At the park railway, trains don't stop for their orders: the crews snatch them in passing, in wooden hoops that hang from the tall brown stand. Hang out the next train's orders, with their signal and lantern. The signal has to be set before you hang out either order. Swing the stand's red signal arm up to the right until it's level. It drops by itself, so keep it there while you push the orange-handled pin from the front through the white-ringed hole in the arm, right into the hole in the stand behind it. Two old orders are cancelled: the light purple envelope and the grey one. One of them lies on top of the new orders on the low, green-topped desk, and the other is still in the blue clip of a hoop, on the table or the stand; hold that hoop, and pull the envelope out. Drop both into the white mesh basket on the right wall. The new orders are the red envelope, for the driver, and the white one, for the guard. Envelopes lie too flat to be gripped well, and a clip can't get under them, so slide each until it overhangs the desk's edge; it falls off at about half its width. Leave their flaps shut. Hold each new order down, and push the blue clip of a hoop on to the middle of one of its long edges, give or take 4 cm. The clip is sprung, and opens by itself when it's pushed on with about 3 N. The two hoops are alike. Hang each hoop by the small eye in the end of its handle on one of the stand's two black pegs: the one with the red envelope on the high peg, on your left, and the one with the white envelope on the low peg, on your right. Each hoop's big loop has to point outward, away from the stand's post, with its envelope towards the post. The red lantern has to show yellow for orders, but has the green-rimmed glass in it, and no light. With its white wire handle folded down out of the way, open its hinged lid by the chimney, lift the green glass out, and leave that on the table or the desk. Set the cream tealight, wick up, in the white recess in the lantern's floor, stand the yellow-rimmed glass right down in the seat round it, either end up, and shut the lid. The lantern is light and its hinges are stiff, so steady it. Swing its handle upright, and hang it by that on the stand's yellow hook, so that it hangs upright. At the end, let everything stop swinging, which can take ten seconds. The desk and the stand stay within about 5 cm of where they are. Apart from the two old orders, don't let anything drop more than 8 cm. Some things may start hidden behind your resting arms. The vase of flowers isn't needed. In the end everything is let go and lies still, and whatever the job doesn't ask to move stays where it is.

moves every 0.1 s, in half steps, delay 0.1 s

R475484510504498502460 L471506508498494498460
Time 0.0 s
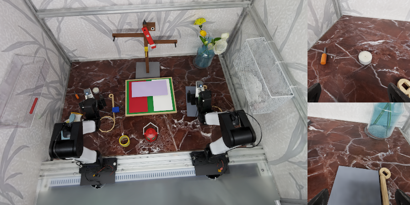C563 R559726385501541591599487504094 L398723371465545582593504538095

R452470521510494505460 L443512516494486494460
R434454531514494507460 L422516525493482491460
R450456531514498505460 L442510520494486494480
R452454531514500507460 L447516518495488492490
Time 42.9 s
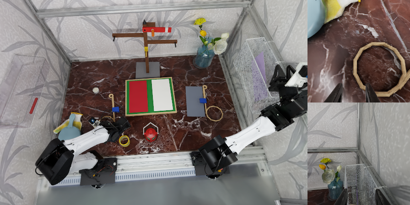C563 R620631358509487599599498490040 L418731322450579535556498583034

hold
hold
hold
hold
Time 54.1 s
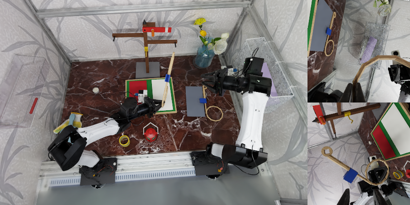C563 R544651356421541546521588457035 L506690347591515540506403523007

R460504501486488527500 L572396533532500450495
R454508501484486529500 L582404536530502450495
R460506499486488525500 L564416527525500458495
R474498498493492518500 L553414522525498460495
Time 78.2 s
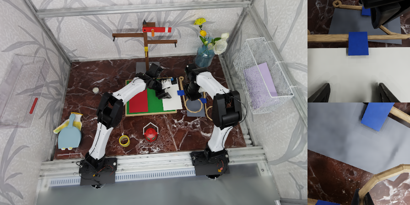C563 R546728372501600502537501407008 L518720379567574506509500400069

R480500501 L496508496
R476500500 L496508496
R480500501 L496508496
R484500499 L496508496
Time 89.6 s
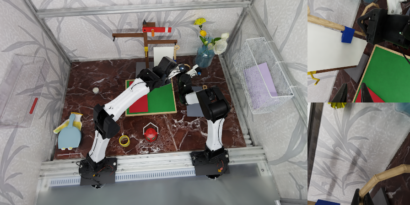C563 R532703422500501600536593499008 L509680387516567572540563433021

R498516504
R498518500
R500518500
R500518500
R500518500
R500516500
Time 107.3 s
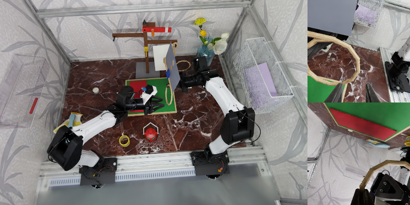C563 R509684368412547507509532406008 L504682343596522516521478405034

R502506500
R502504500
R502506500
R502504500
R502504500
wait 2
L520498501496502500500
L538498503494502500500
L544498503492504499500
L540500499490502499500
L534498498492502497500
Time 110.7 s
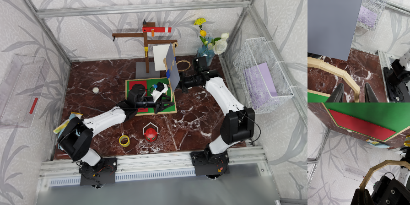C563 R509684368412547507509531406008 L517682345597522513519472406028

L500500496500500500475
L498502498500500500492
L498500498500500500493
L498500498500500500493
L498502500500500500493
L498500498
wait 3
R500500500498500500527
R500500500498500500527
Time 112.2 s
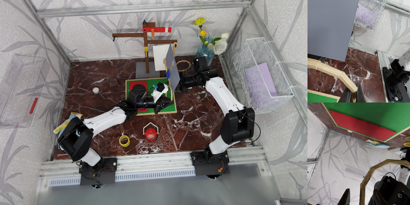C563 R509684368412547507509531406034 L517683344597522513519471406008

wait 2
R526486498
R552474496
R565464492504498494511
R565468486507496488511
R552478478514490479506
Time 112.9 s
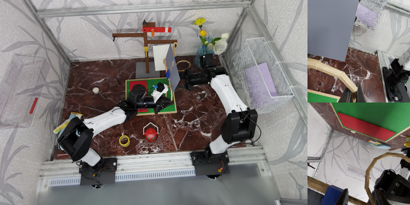C563 R517679370413548511508535407041 L517683344597522513519471406008

R544488475518486471500
R544496479523486463500
R545498483527488460500
R549500483527490458500
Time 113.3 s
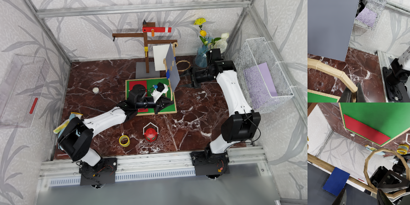C563 R523674368418556512517545412044 L517683344597522513519471406008

R551498486529490456500
R551492486531490456500
R553486486533490456500
R553482486535490456500
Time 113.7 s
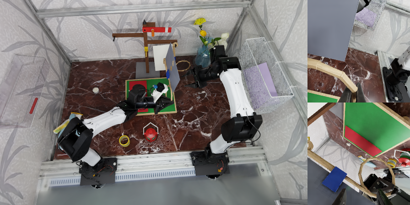C563 R529673368429569518531552421044 L517682344597522513519472406008

R555478486537490456500
R555476486537492456500
R557478488537492456500
R553478490533492458500 L488530499497506508493
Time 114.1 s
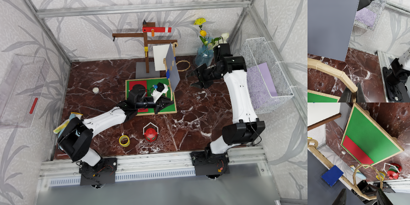C563 R536670366442577527545558432044 L517682344597522513519472406008

R549480491531492462500 L476558498497512518493
R543482493528494466500 L470576494494518522493
R547480493531494464500 L472588494490524529493
R551476494535494462500 L481596489486530533493
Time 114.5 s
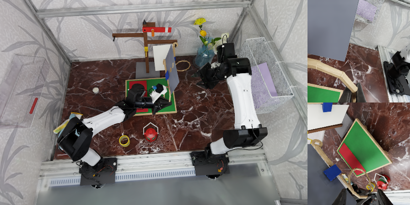C563 R541668366453581536558558443044 L514687344596527509517474405008

R554474496537492458500 L501586484480536535493
R556472500539492459500 L513564483480540533493
R556474502539492457500 L530532478478542531493
R554478506539492457500 L540514471474542528493
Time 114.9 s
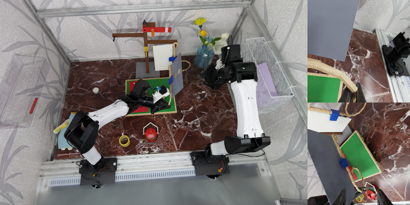C563 R548664364465581547570556456044 L515697345590543494508471405008

R542484507530496466500 L528514468476532522493
R529490510520498477500 L523514461475526518493
R519494511513502487500 L517516463475520516493
R513498511509502493500 L524506474477516512493
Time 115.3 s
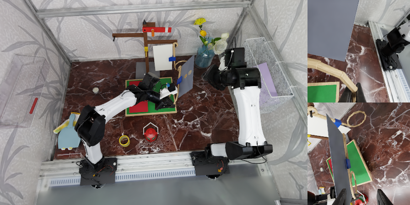C563 R552662363473579555579551465044 L521695344584550481498468405008

R511498509506502494500 L524502478479514509493
R510498507506502494500 L522502477481514507493
R508498505506502496500 L517504481481512507493
R504498502 L517506483481512507493
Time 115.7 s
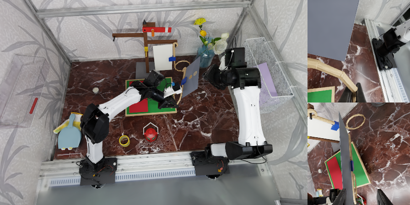C563 R553662364475579557580550466044 L524693343582552476495464407008

R502496500 L515506483481510507493
R500496500 L517504483484510505493
R500498500 L515506483484510505493
L511508485484508503493
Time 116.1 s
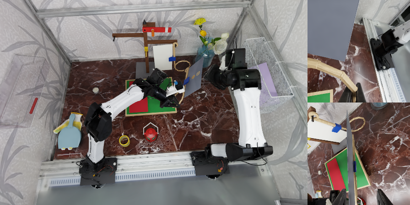C563 R554661365476577559580550467044 L527692343580553473493462408008

L507512484486508503493
L503514486486506503493
L505514486486506503493
L505512488488506501493
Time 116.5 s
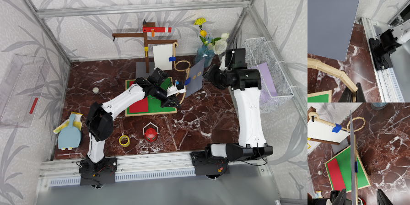C563 R554661365476577559580550467044 L527692343579554471493461408008

L505510490490504501493
L503506492492504499493
L502500494
L502496498
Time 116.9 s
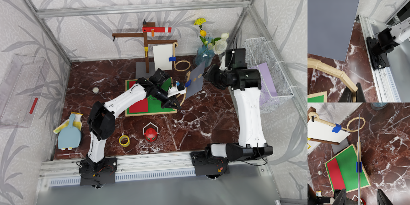C563 R554661365476577559580550467044 L528693341578553467491456410008

hold
hold
hold
hold
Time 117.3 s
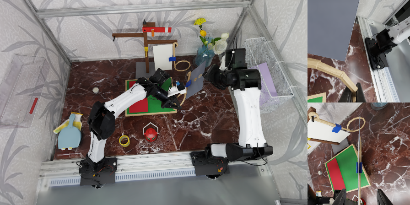C563 R554661365476577559580550467044 L528693341578552466490456411008

hold
R493520514498502498500
R484538527498502496500
R481550537500504494500
R477548544502504494500
R483532543506504496500
R487520539508504499500
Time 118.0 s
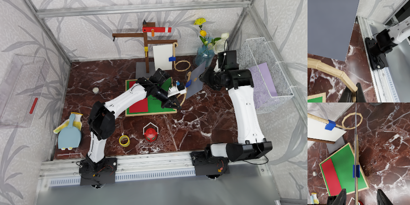C563 R551670368478580556581546465044 L528693341578552466490456411008

R494508528508504501500
R495502520506504500500
R495500514504502500460
R495500512504502500460
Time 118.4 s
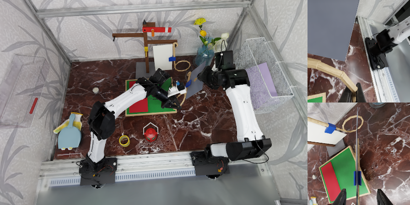C563 R551671371479579558581547465034 L528693341578552466490456411008

R495502510502500498477
R495502508
R500504506
R502504506
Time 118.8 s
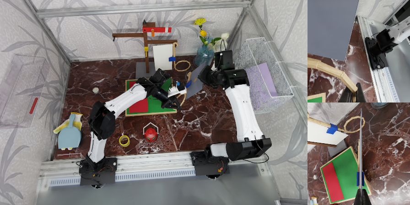C563 R550671371479578558581548465003 L528693341578552465490456411008

R502502504
R502502504
R510488505
R518474503
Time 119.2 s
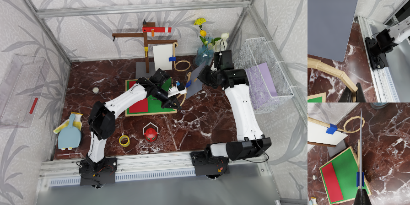C563 R550671372479579558581547465003 L528693341578552466491455411008

R524460502
R528448498
R536434495
R543426491 L494502496
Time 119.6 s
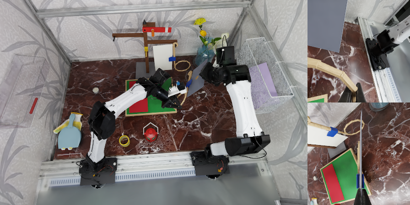C563 R553667374481579558581547464003 L528693342579552466490457410008

R543420485507494490498 L496502496
R540426475505488480498 L496502498
R522454469501488482498
R526454470504486474498 L490502499500498506493
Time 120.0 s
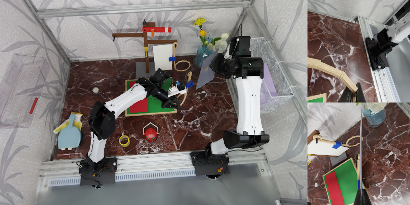C563 R561654376486575565583545466003 L528693341578552466490456411008

R534452472506488466498 L484504499501498508493
R530456478506488472498 L484504499503498508493
R536448476510488469498 L466506500507496515493
R544446477511490463498 L446508500512496523493
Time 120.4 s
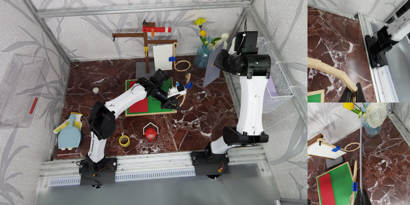C563 R565646375493572569589535472003 L527695340576555465492454411008

R533458480508490470498 L450504501513496519493
R537456481508490468498 L432510501514494527493
R542456479508490465498 L420520500514494533493
R537458483508490468498 L424522499512494533493
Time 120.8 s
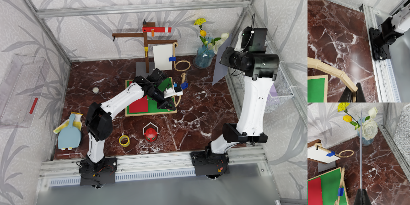C563 R571638374502567574595523476003 L520695340571563470499458409008

R540458479508490467498 L416524498511494537493
R544456479508488465498 L408528498513494539493
R539462483508490468498 L416526496512496535493
R539462483508488467498 L410526498511496537493
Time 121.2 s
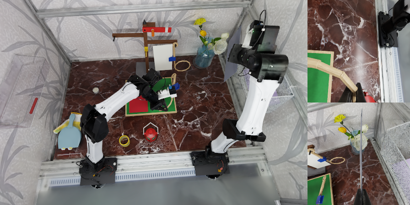C563 R579630374511560579597509479003 L509698340561576475509463408008

R539462485508488467498 L406526497513496537493
R539458487512486467498 L404528497511494537493
R545456487512486467498 L398528497511494537493
R545454489514484467498 L396528499511494537493
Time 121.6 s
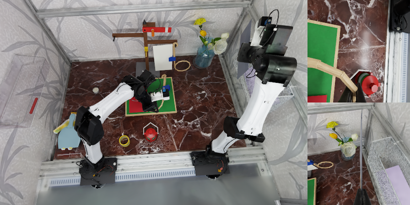C563 R587625373520555581598494481003 L497701340548585481517469407008

R545438489518484465498 L392530496511496539493
R547438493520482465498 L390530496511496537493
R549438493520480467498 L390528496509498537493
R552450498516480469498 L390528496510498535493
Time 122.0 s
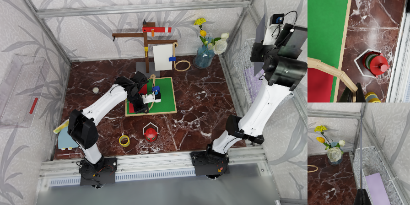C563 R599619371527546585596480480003 L483705340535593487525477406008

R528456500514480475498 L418520498508498529493
R528470504514478479498 L418522494506500526493
R538482503511478483498 L412522494506500526493
R552482498513480481498 L396526493506498528493
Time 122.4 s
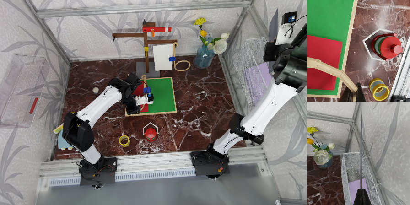C563 R610618372529541586594471482003 L472708340524597491529484406008

R530462494517482481498 L418518496506498523493
R502472498517480483498 L420518494504500522493
R484486497517480485498 L416520494505502520493
R490504493515484487498 L400526493504500522493
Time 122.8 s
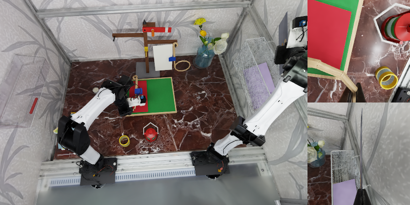C563 R619621372529539587593468484003 L460711340516599494533489406008

R492484493517488487498 L420520494505500518494
R490480497517488485498 L424518499505502518494
R484492499515488487498 L422520501505504516493
R480516495513490491498 L406524497505502518494
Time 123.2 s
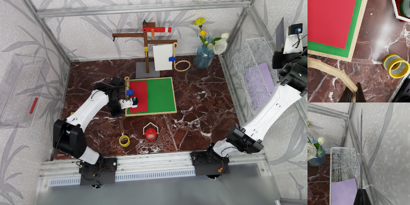C563 R621626372528538588593466485003 L448714339509600496535493407008

R480500493513490491498 L424520497503502516494
R482476493515490491498 L426518495503504514494
R484458495515490489498 L422520497503506512493
R482464495511492493498 L412524494503504512494
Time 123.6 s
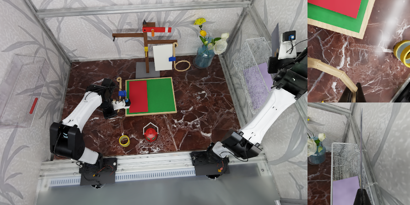C563 R621631372528537589593465486003 L437717340504600497537496407008

R480472493508492495498 L426518495503504512494
R481474491508492495538 L440516496501506510494
R483474491508492495538 L448514496501508510494
R484480493506494496525 L448514494499506508494
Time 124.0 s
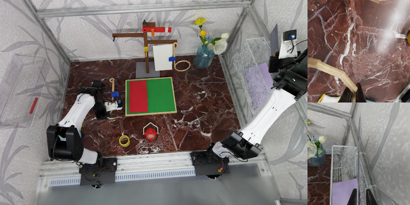C563 R620629372527534590592464486027 L426719340500600499538499407008

R492492497 L453514491499504508494
L461510491499504508494
R504506502 L469510490499504508494
R504506502 L472508492500504506494
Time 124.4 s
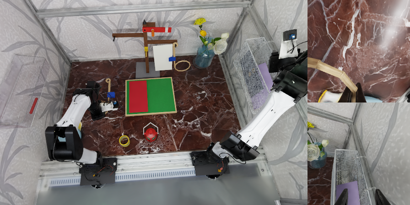C563 R618627371525531592592463488040 L420721340499600500537500407008

R504506502 L473510490498502506494
R504506502 L473508490498502506494
R504506502 L473510490498502506494
R504506502 L479508488496502506494
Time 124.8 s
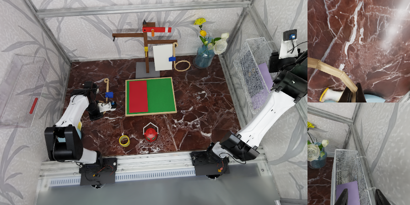C563 R618627371525531592592463488040 L417721340498600501537502407008

R504506502 L485508489496502506494
R502504500 L489506489496502506494
L491506489
L491506489
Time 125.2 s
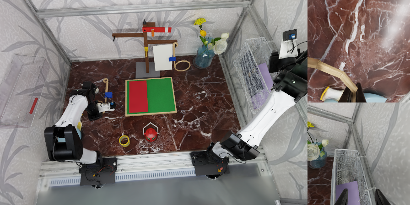C563 R618627371525531592592463488040 L416722340497600501536502407008

L491506489
L493506489
L495504492
L496502496
